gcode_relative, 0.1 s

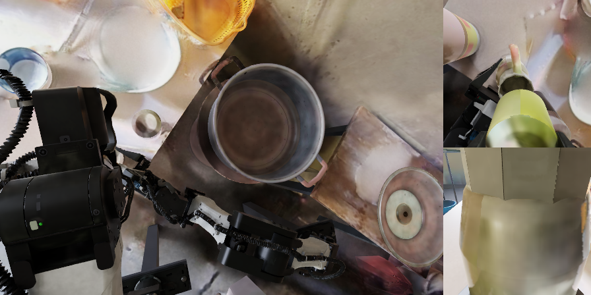R 344 266 52, 70 71 -2, 71 -70 0, 61. L 341 256 250, 15 19 -97, 99 -10 14, 53. Camera 331 145 714, -1 -24 -97, -18 -96 24

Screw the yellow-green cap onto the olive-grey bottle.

T1 G91 G1 X0.0 Y0.0 Z0.0 A0.0 B0.0 C0.0 S19.9
T2 G91 G1 X0.5 Y1.9 Z-4.0 A-0.1 B0.7 C0.4 S12.2
